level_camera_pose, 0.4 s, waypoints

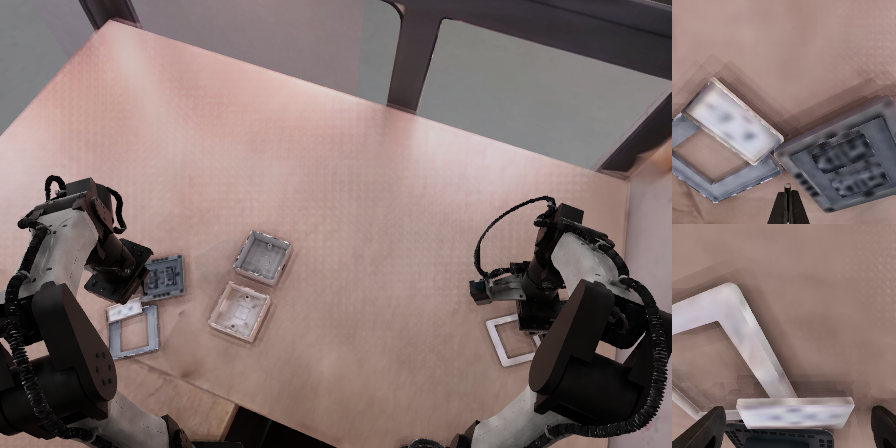R 382 820 244, 14 98 -14, 10 13 99, 88. L -343 783 266, 2 100 -8, 37 7 93, 2. Camera 839, 2 89 46, 100 -2 0
R596705311514598486510513599088 L414696316502600492537507593002

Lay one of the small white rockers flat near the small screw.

R595706311513598486510513599089 L414688318501600498537501593000
